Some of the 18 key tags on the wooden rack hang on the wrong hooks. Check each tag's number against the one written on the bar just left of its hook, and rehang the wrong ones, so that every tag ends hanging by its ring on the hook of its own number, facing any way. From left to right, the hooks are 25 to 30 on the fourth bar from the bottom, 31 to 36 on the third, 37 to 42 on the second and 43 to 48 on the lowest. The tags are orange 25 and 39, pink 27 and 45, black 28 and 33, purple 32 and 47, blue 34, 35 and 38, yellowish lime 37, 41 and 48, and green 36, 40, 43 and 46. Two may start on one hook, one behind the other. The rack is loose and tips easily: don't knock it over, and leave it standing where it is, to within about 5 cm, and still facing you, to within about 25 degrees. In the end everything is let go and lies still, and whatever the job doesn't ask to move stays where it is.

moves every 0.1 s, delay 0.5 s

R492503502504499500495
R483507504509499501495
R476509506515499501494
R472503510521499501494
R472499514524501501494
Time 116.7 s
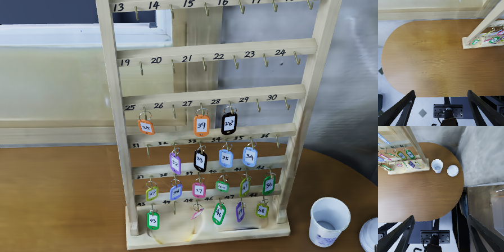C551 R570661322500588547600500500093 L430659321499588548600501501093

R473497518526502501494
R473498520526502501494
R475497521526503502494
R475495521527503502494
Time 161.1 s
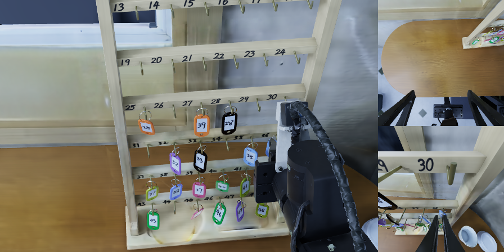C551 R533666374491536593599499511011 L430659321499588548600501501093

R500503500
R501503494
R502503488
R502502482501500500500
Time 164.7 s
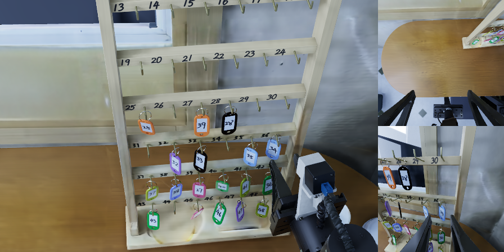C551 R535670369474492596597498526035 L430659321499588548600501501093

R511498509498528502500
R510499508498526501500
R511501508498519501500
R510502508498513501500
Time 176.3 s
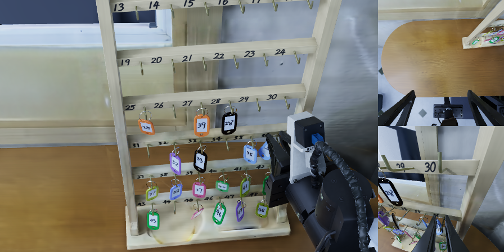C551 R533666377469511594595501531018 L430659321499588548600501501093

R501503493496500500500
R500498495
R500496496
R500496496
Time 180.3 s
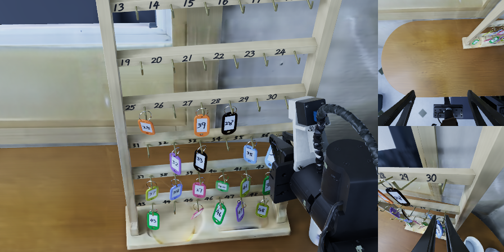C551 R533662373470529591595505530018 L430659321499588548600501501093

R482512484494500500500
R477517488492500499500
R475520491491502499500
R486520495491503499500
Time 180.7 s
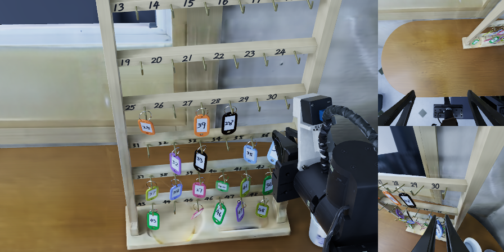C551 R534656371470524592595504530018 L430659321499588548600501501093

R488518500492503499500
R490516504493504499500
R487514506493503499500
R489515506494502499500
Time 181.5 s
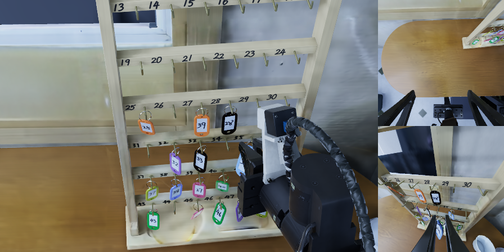C551 R520655365467526591594506533018 L430659321499588548600501501093

R496516508495502498500
R497516509495502498500
R498517510496502499500
R498517511496502499500
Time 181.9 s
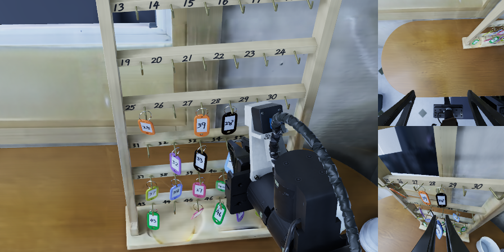C551 R517656366467527590594507532018 L430659321499588548600501501093

R499515509496501499500
R499511507497501499500
R500508506
R500508505
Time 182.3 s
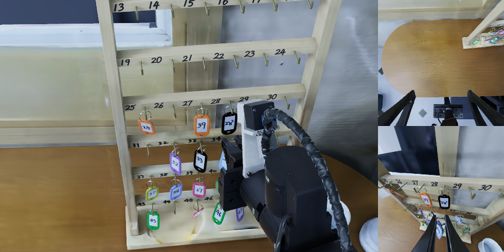C551 R515657368468528590595507532018 L430659321499588548600501501093

R500509505
R500509504
R501507503
R501504501
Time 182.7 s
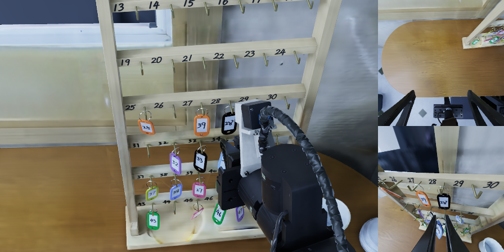C551 R515659369468530590595507531018 L430659321499588548600501501093

hold
hold
hold
hold
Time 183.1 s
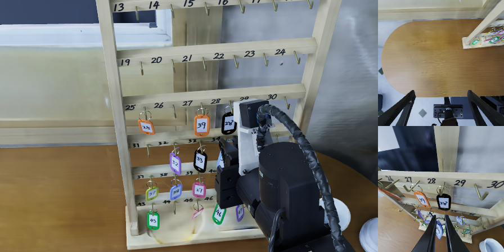C551 R515660370468531590595507531018 L430659321499588548600501501093

R502503501
R503505503499501499500
R503508504
R501510504498501499500
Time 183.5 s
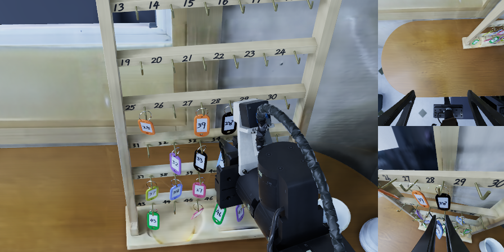C551 R515660370469532590595507531018 L430659321499588548600501501093

R499511504497500499500
R499511504
R499510504
R499509503498500499500
R500508503
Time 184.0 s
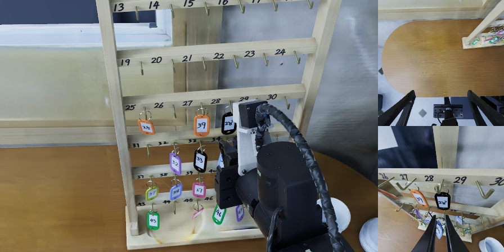C551 R515662370469533589595507530018 L430659321499588548600501501093

R499508503
R500507503499500499500
R500507503
R500505502
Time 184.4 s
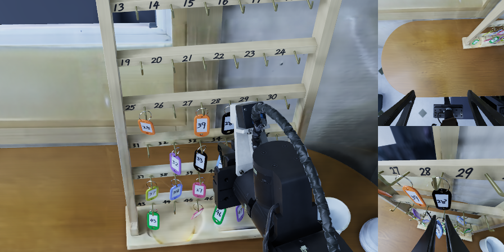C551 R515665371470535589595507530018 L430659321499588548600501501093

R500503502
hold
hold
hold
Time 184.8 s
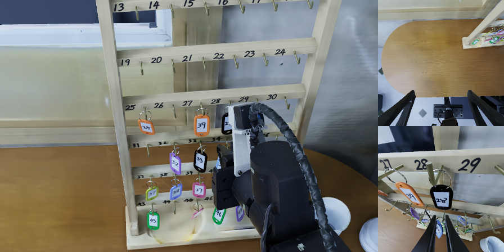C551 R514667372470537588595507530018 L430659321499588548600501501093

R500501501500500500514
R500501501500500500514
R500500501500500500509
hold
hold
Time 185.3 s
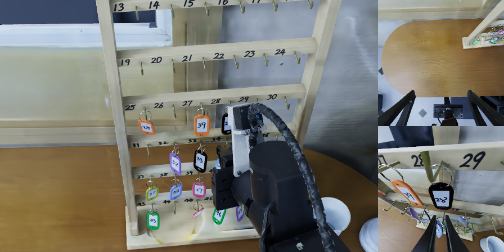C551 R514667372470537588595507530018 L430659321499588548600501501093

hold
R502498495
R504498490
R505499484
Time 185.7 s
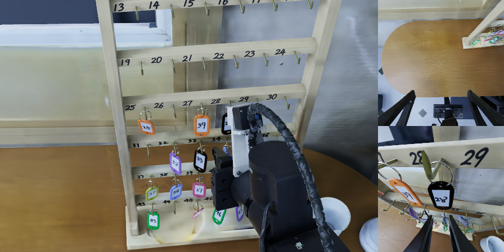C551 R514668372470538588595507530030 L430659321499588548600501501093

R505499478
R509501477506502501500
R513504480510504501500
R519512486515507502500
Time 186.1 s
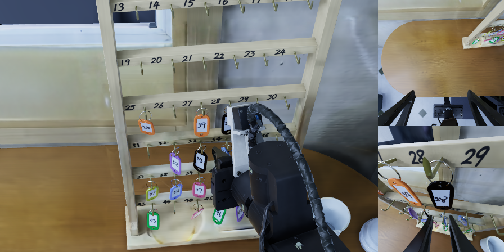C551 R514668372470538588595507530030 L430659321499588548600501501093

R522513492519509502500
R524511497524511502500
R524506499527512503500
R524502502530512503500
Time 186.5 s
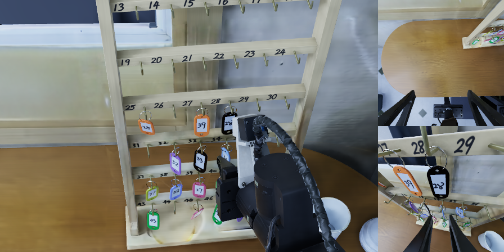C551 R517670368471537588596506528030 L430659321499588548600501501093

R524505504529512503500
R519498502523509502500
R517492500522508503500
R516487499522508503500
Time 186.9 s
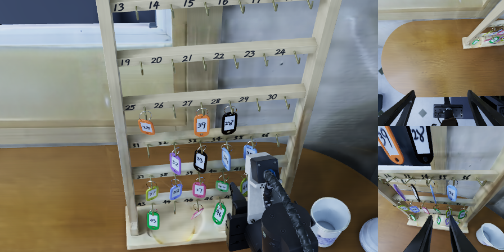C551 R522681364479526594598503521030 L430659321499588548600501501093

R516496498520508502500
R515505498513506501500
R513502497510504500500
R511497497508503500500
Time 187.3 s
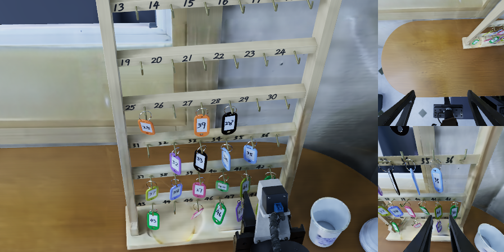C551 R528688366488507599599501512030 L430659321499588548600501501093

R509500496506502500500
R507505496503501499500
R506507498
R505508500
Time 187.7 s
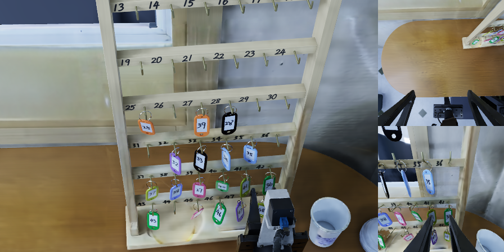C551 R531690368495492600600501506030 L430659321499588548600501501093

R503509501
R501508500
R499505499
R498502499
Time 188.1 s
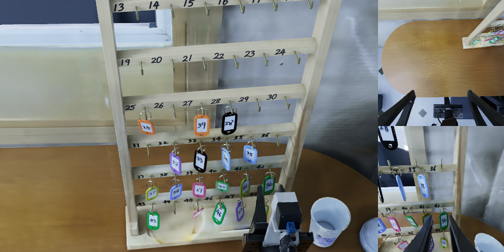C551 R534689369497485599600502503030 L430659321499588548600501501093

R498502499
R498502499
R498502499
R498502499
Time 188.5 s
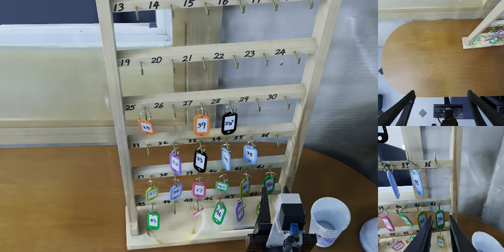C551 R535690369499485599600502502030 L430659321499588548600501501093

R499503499
R499503499
R500502499
R500502499
R500502499
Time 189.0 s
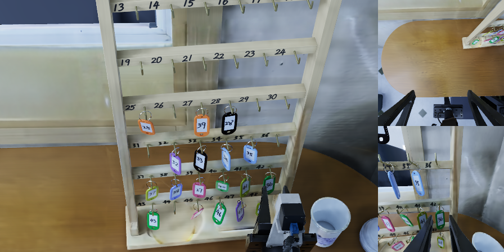C551 R535690369498485599600502502030 L430659321499588548600501501093

R501502499
R500500502
R500499506499501499500
R500499510
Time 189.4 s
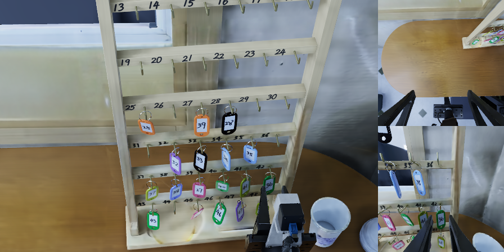C551 R535690369497485599600501503030 L430659321499588548600501501093

R499499514
R499500517
R498502517
R498503515
R498503514
R499503511
R499503510
R499502507
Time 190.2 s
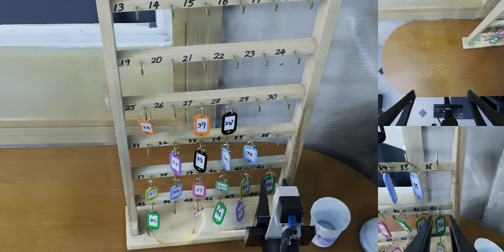C551 R535689372498484599600501502030 L430659321499588548600501501093

R498501506
R498501504498499499495
R498501504498499499495
R498501504498500500494
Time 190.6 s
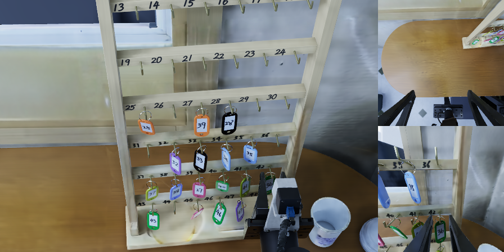C551 R535690376498484599600500502030 L430659321499588548600501501093

R499499504499500500494
R499498503500500500494
R500499502500500500494
R500499501500500500494
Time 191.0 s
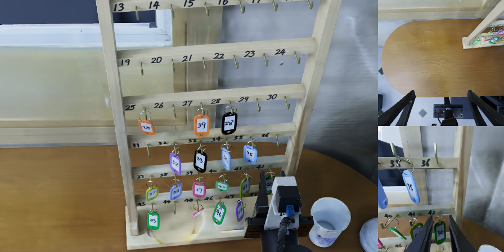C551 R535690376498485599600500503028 L430659321499588548600501501093

R500500500500500500494
R500500500500500500494
R500499500500500500495
R500499500500500500495
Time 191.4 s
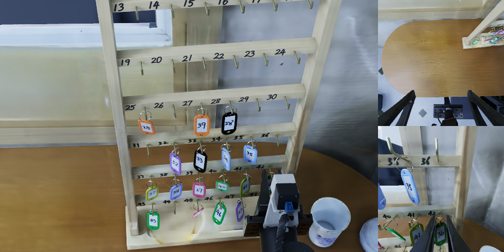C551 R535690377497486599600500503020 L430659321499588548600501501093

R500498499496500500507
R500497498493499499500
R501497497487498499500
R501497496483498499500
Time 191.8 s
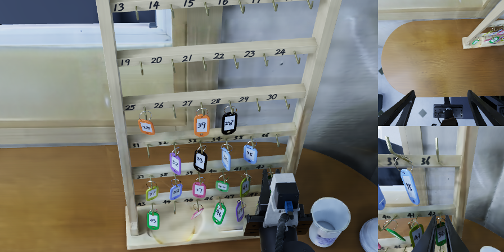C551 R535690377497486599600500503017 L430659321499588548600501501093

R501498495480498499500
R501502495479497499500
R500506496477497499500
R500506495477497499500
R500506495476497499500
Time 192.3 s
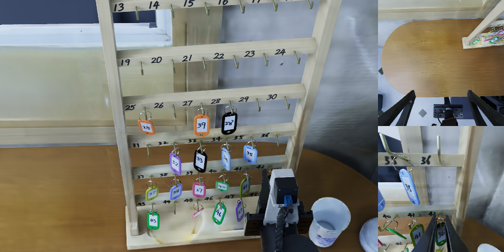C551 R535690377496494600600498504017 L430659321499588548600501501093

R500506494476497499500
R500506494479497499500
R500506493482498500500
R500505492487498500500
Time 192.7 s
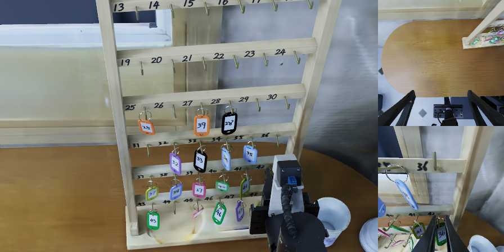C551 R535688376494513599600497506017 L430659321499588548600501501093

R500502493492499501500
R501497495497500502500
R501496496
R502495496
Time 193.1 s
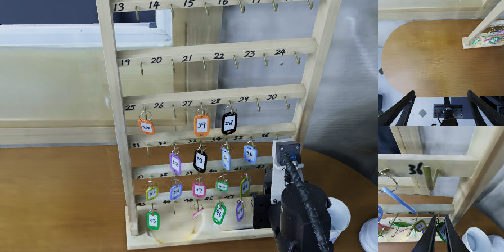C551 R535689376492533594600497509018 L430659321499588548600501501093

R502495497
R502495497
R501496499
R500496500
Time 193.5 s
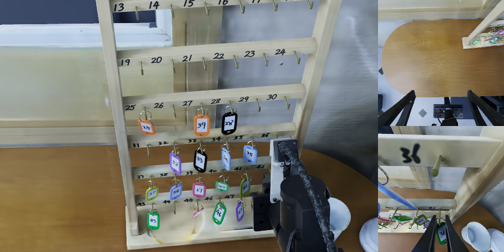C551 R535691375491541591599497511018 L430659321499588548600501501093

R500497500
R500496501
R499497501
R499498501
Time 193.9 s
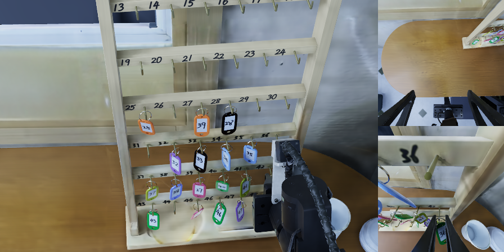C551 R535690374491542590599498511018 L430659321499588548600501501093

R499498501
R499498501
R499498501
R499498501
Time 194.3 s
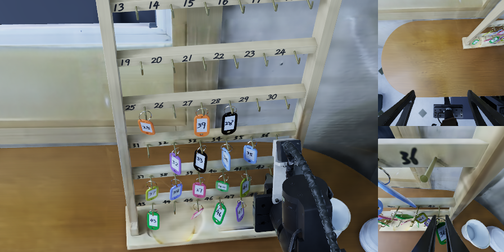C551 R535690374491542590599499510018 L430659321499588548600501501093

R499498501
hold
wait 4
R498500498
R495499497500499499500
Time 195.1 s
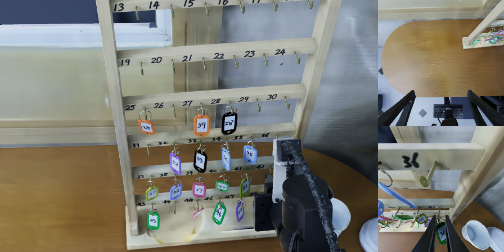C551 R535689375491541591599499510018 L430659321499588548600501501093

R496497497
R497495497501499500500
R498494497
R498494497
R498493498502499500500
R498491498
R498489498
R498490498502499500500
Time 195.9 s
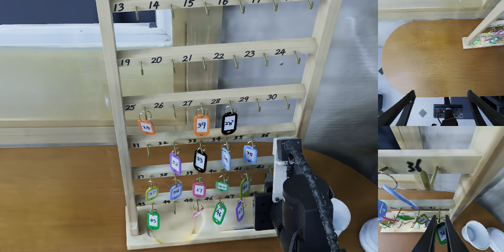C551 R535688374491540591599499510018 L430659321499588548600501501093

R498490498502499500500
R498490498502500500500
R499490497502500500500
R499490496502500500500
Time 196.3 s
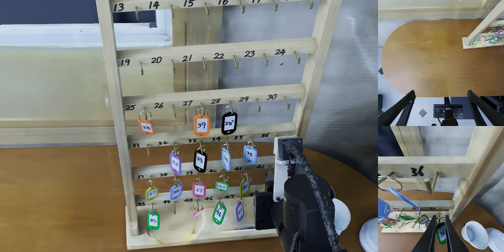C551 R535687374491539592599499510018 L430659321499588548600501501093

R499491493
R500493490502499500500
R500496487
R500499484499500499500
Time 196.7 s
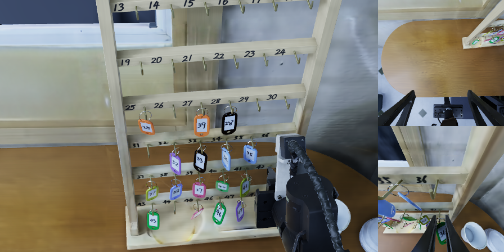C551 R535684374491537592599499510018 L430659321499588548600501501093

R500494484497502498500
R500488484496503498500
R501482487495505497500
R503475492495506497500
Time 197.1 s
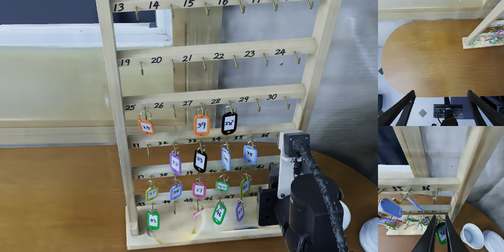C551 R536679372490533594599500510018 L430659321499588548600501501093

R503470498496508497500
R505472501495508497500
R504482505494507497500
R504491509493506497500
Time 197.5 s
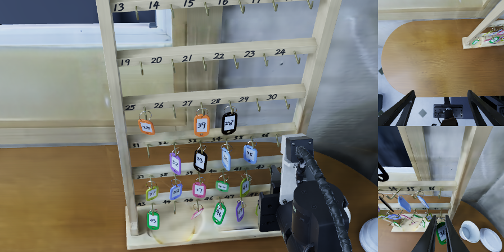C551 R535674368490532594599499510018 L430659321499588548600501501093

R501507511492505497500
R499520511491503497500
R498524508491502497500
R498519506493502498500
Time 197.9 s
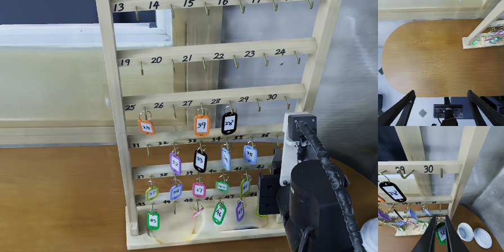C551 R535661368495530595600498505018 L430659321499588548600501501093

R499512504495501498500
R499509503496501499500
R499510503496501499500
R499510503496501499500
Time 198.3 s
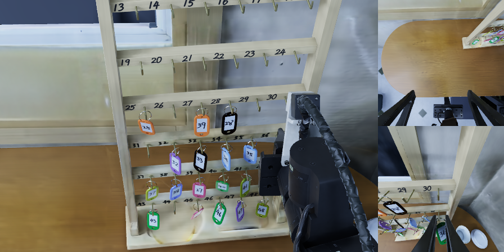C551 R535657371499532595600498502018 L430659321499588548600501501093

R499510503496501499500
R499510502497501499500
R500508501
R500504500
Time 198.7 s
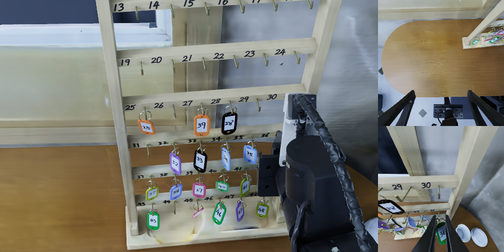C551 R535658372499533594600497502018 L430659321499588548600501501093

R500502500
hold
hold
hold
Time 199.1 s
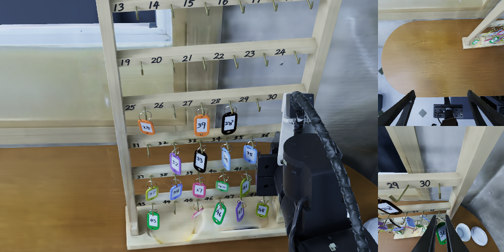C551 R535660372499536593600497502018 L430659321499588548600501501093

hold
R500503500
R500505499499500499500
R500508501
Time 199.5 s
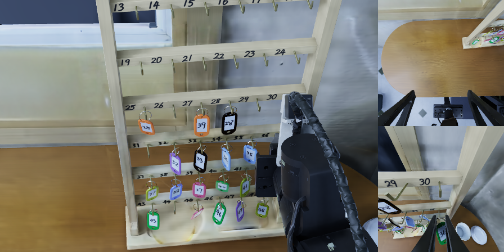C551 R535660372500536593600496501018 L430659321499588548600501501093

R500511502497500499500
R499514503497500499500
R499514503497500499500
R499512502
R500511502498500499500
R500510502
R499511502497500499500
R499510502
R500509502
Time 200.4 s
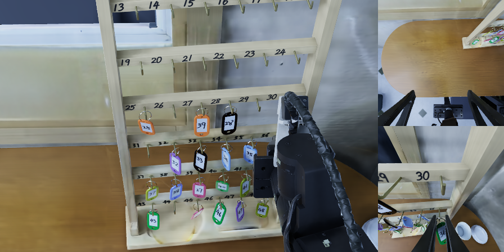C551 R535664373501539592600496501018 L430659321499588548600501501093

R500505501
R500503500
R500502500
R500502500
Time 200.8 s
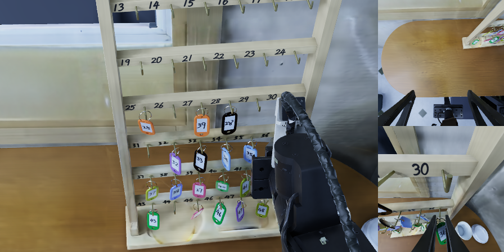C551 R535666374501540592600495501018 L430659321499588548600501501093

R500502500
R500502499
R500502500
R500502500
R500502500
R500502500
R500502500
R500502500
R500502500
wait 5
